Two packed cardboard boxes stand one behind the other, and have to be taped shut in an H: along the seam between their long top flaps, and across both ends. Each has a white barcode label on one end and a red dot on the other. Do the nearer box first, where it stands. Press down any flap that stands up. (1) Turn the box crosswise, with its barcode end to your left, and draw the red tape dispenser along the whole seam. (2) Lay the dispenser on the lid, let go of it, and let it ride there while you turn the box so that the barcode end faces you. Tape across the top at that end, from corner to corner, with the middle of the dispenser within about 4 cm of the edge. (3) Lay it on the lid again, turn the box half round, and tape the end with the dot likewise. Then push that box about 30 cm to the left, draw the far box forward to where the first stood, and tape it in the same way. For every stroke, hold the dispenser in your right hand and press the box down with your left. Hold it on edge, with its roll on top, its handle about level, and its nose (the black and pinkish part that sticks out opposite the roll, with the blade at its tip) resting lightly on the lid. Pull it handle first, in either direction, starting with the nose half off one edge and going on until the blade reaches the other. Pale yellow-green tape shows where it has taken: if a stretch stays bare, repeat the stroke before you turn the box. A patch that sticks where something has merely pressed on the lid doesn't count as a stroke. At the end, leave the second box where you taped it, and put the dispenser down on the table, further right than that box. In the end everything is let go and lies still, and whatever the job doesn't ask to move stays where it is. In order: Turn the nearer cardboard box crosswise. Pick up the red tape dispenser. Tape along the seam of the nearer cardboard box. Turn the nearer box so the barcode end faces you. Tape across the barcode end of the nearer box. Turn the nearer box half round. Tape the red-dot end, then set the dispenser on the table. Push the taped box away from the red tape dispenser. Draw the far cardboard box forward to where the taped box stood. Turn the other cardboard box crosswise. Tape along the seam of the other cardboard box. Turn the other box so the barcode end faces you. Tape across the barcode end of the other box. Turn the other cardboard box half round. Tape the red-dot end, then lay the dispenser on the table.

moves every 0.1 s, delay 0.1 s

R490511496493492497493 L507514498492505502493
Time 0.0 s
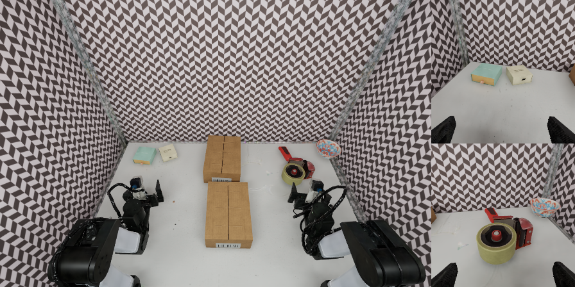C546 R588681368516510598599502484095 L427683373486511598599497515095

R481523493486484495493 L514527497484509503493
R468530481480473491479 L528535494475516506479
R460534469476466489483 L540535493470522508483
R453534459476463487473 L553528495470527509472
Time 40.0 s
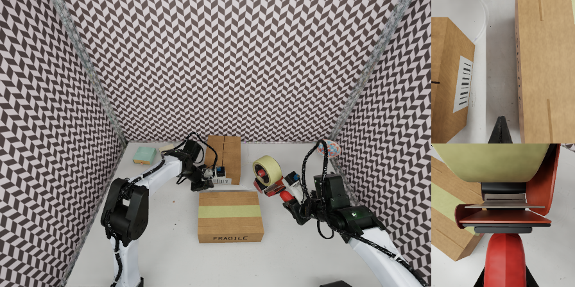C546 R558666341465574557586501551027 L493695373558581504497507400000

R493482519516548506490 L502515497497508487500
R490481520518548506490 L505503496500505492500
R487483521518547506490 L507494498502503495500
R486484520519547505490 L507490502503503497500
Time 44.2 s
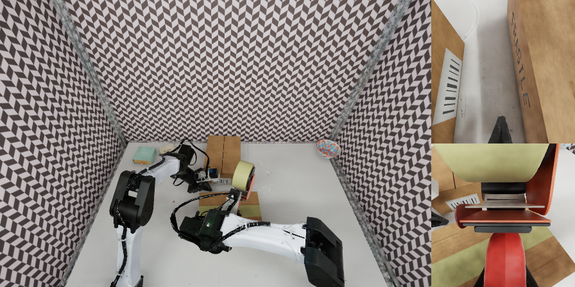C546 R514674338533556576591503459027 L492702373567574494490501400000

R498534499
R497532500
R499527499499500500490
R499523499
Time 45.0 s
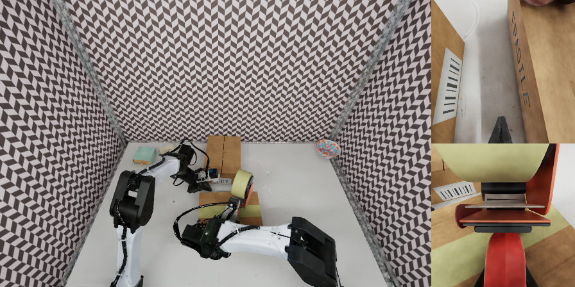C546 R514686338533555577591502459033 L492702374567574494490501400000

R504511494495501499520
R504517489489502500500
R504513482487502500500
R503507476486503500500
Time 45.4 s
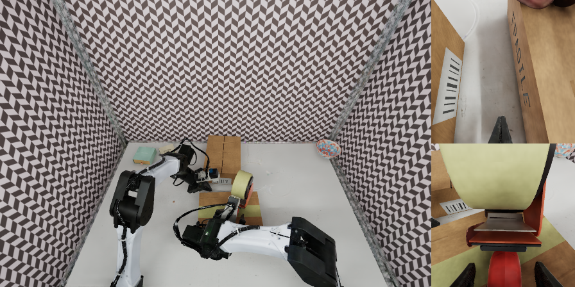C546 R515682340535546582592501460059 L492702374567574494490501400000

R496498470485501502500
R492492466485499504500
R491488461483492507500
R492485456482485511500
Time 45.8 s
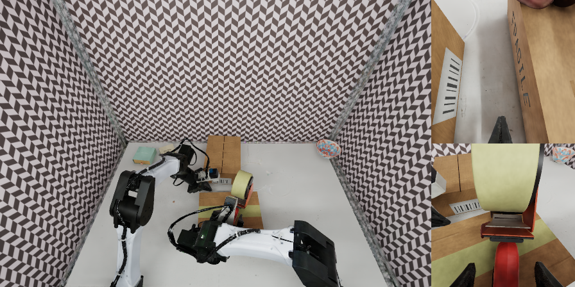C546 R512675336532545583593502463059 L492702374567574494490501400000

R500493450481474515493
R506507445480466516493
R511539452480462513478
R506559461481461511482
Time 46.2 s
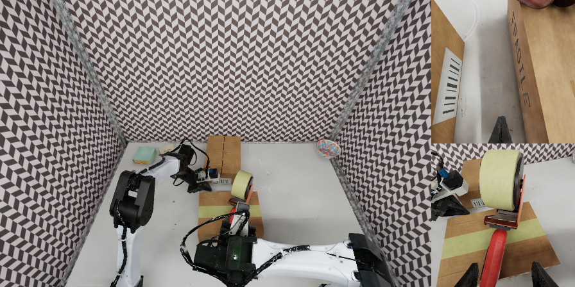C546 R518665324508548588598512485049 L492702374567574494490501400000

R502575473484462506472
R496577479487461504481
R491568488491464501479
R491559495495466498488
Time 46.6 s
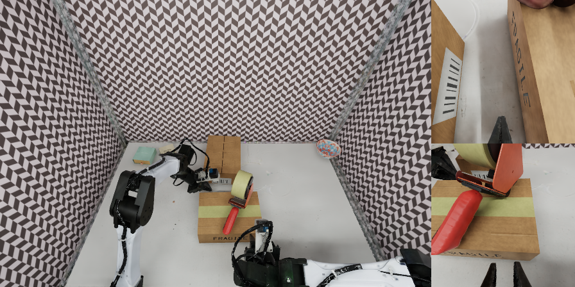C546 R531683319486551585599508511014 L492702374567574494490501400000

R489547495495473497490
R490540493493478496500
R482525490491482501500
R479519489490484504500
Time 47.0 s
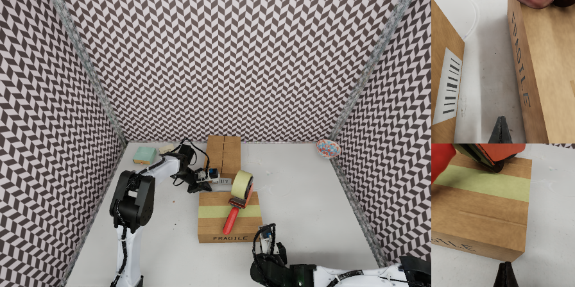C546 R538695322482550585597495523000 L492702374567574494490501400000

R477517486489485505500
R479519485488486505500
R480520485487487505500
R481520485487487505500
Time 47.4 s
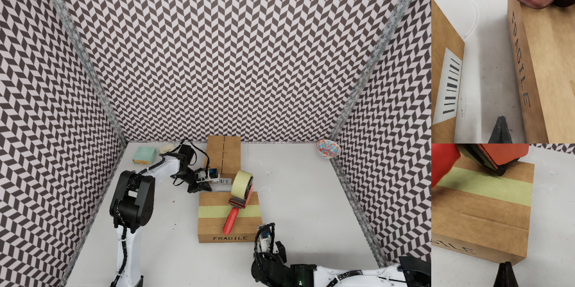C546 R537695322481549585597494525000 L492702374567574494490501400000

R482519485487487505500
R482515486488488505500
R483512487489490505500
R485509489491491504500
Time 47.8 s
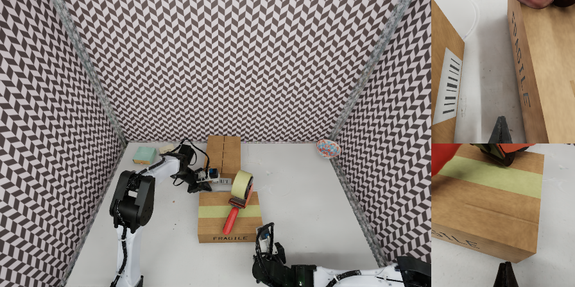C546 R536698321477552582596497529000 L492702374567574494490501400000

R488508490492493503500
R491507492494494502500
R494506494495496501500
R496504496496497501500
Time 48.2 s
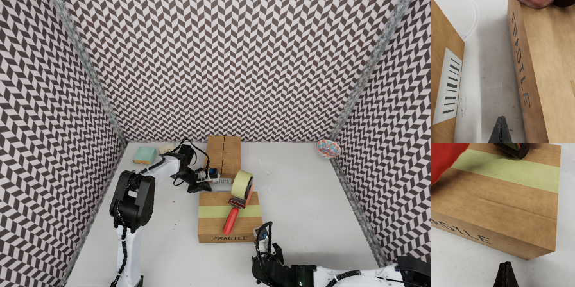C546 R533699319471555578594501534000 L492702374567574494490501400000

R498503497
hold
hold
hold
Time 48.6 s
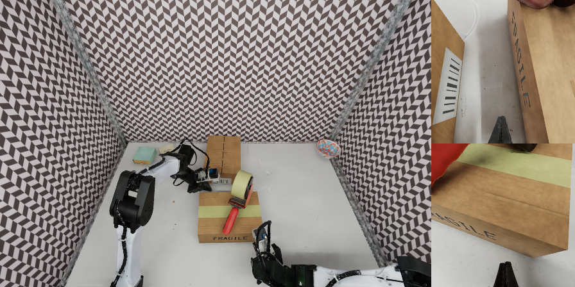C546 R532700319469557576593503536000 L492702374567574494490501400000

hold
hold
hold
hold
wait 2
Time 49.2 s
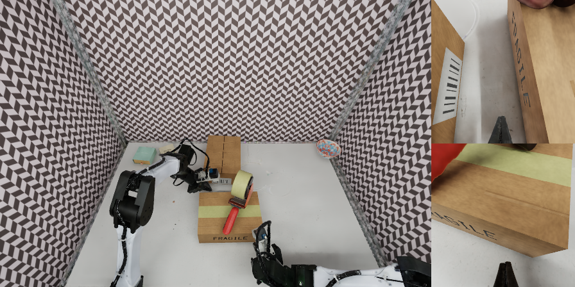C546 R532700318469557576593502536000 L492702374567574494490501400000

hold
R498498503501500500500 L501499498
R496497505501498501500 L501498496
R494497510501497501500 L501496491
R492497514501496501500 L502494486501500499500
R492499514500491500500 L500492480501498499500
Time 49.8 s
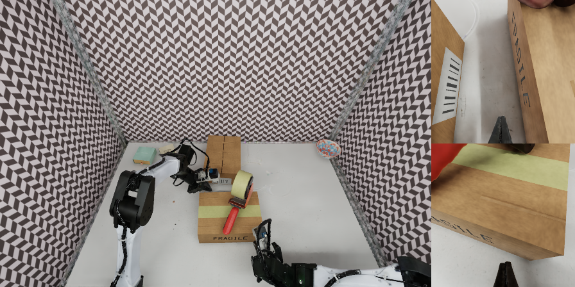C546 R532700320470557576593502536000 L491703373567574494491501400000

R492500512499486499500 L499489479503497498500
R496499511499480499500 L495489478503495497500
R499498510500476500500 L492492477503493497500
R501494514502475501500 L490496470500492497500
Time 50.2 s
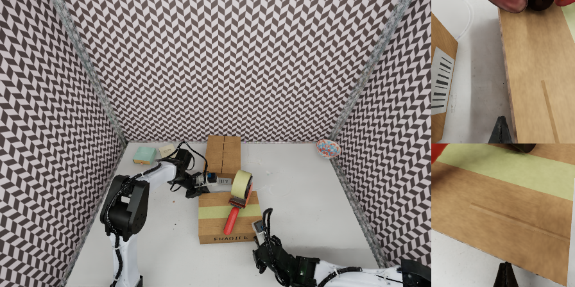C546 R534702325465561572590501543000 L490701367568573499494504400000

R500491515503474501500 L489499466499491497500
R497490517503474501500 L490502464498490497500
R496489519504474502500 L492505461496490497500
R494488521504474502500 L495507460495490497500
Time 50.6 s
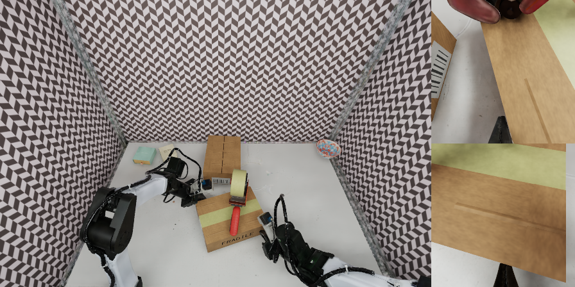C546 R541703331456564563583502556000 L486699359570571508504508400000

R491484525505474503500 L497508460494490497500
R487479529507474504500 L501507459495490497500
R487478531507474504500 L505507457495491497500
R484479532507475503500 L508507457495492497500
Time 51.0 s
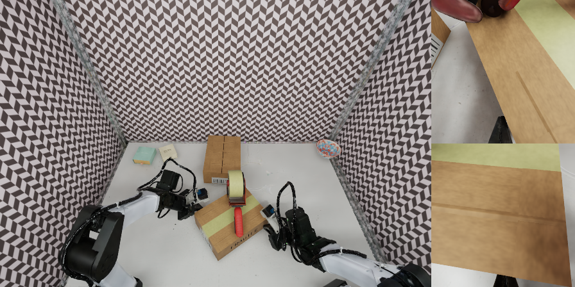C546 R545705337449568553574504567000 L484700349571569516516506401000

R482480532506475503500 L509507459495492497500
R477482532506475504500 L509506464496491497500
R474483531505475504500 L509503468497491497500
R469484529504475505500 L509501471498491496500
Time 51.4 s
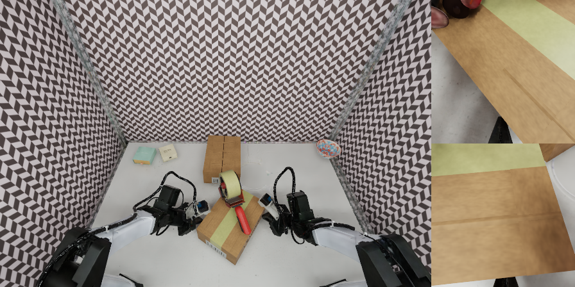C546 R544705348443570544563503577000 L485701337569569520524504403000

R466485527503476505500 L509500474498490495500
R463486524503477505500 L510500475499491495500
R462487521502477505500 L512500476500492495500
R465488514502480506500 L511501480500496496500
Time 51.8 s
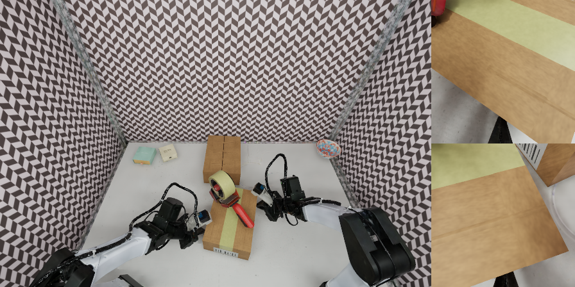C546 R539703359439571535551502586000 L487702327569568524532501405000

R468489507502483506500 L509501483501499497500
R481490497501486507500 L501500488501503497500
R491491492500487507500 L494499489502507497500
R502483486499489508514 L486492499504510494500
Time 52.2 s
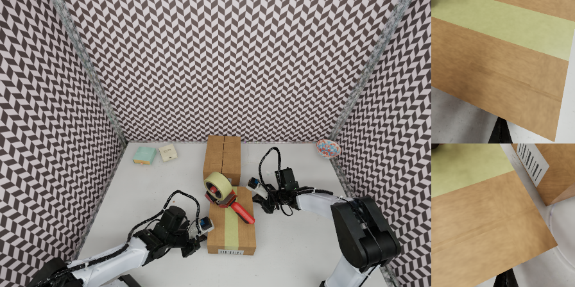C546 R536702363436571530542499591000 L489702322570567524532500405000

R511475483499492509505 L481489507506513492500
R513457480500498510510 L475482523508514489500
R511442477502503509505 L476473535510517487500
R497435472502507509526 L475469548508515490500
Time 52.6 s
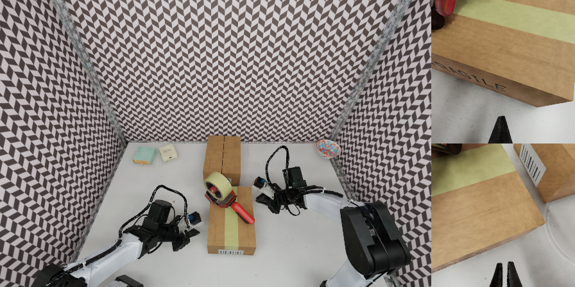C546 R540695361433568530541500591008 L480699329574563524530501405000

R486436472500512509520 L475469551505514494500
R472446473500517510530 L481475550499512502500
R459454474500519511520 L486481549493510509500
R453477476499519512519 L500488539490508512500
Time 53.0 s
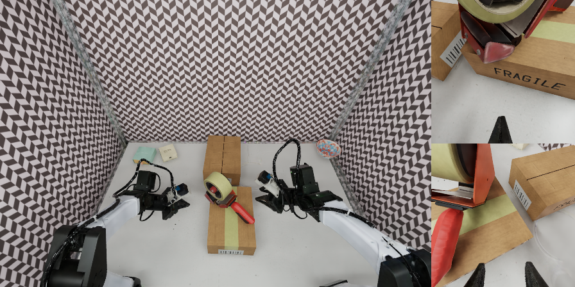C546 R535673353432560542550496586045 L471689352577560523524506403000

R452491482500518513510 L507494532488505515500
R465509487498512509506 L510502514490504511500
R476514490498506505500 L510505505494503507500
R488505500500504504500 L503509496495501503500
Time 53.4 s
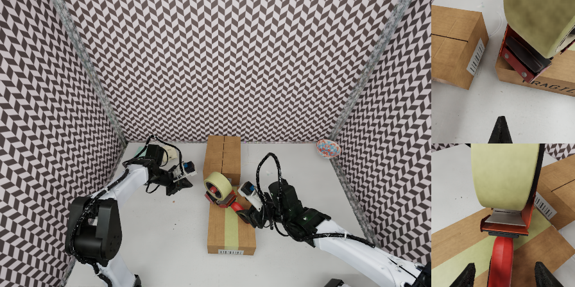C546 R520674342433557547557501582059 L474682366571568516518504402000

R493499504501502504500 L501509495496501502500
R494496503502501504500 L501508497497501501500
R494496501502499503500 L501508498
R494497500501499503500 L502507499
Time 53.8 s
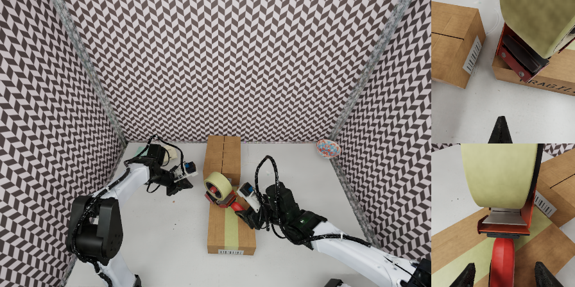C546 R520675343434557550561501579059 L474683365571569514518502402000

R494496500501498503500 L502507499
R494497500 L501506499
R496499499 L501503499
R497500498
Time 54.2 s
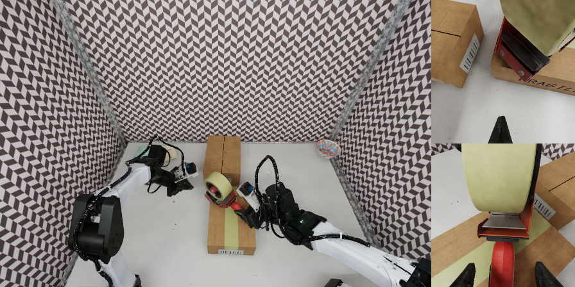C546 R519674343434555551561501579059 L474685365570570513517501402000

R498500498
R498500498
hold
hold
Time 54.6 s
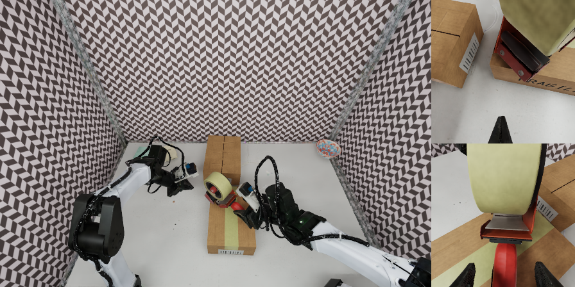C546 R518674343432554550560502580059 L474685365570570513517501401000

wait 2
R500501503501502500500
R498502506502503501500
R497509508503505502500
R497515509503506501500
R497521509502507501500
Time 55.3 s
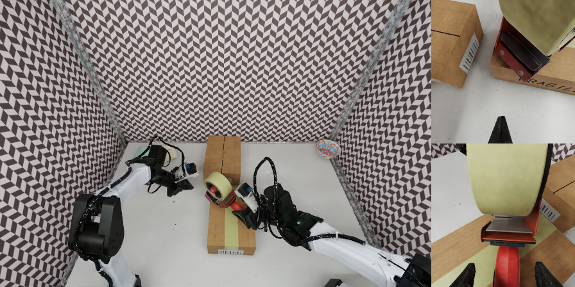C546 R517676343432554550561502579059 L474685365570570513517501401000

R496522510502507501500
R497520509502506500500
R498518507502505500500
R500510506502504500486
